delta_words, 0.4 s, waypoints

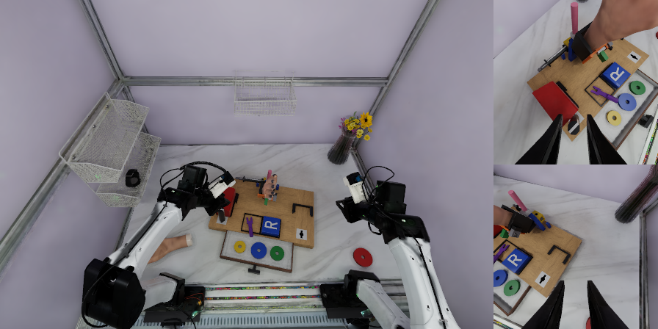R 347 664 378, -23 70 67, 95 0 33, 30. L -74 700 408, 55 73 40, 57 2 -82, 34. Camera 883, 1 77 63, 100 -1 0

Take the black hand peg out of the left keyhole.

R right 0 tipaway 0 open 1 L left 26 down 11 near 35 tipaway 3 ccw 32 tipright 3 open 5
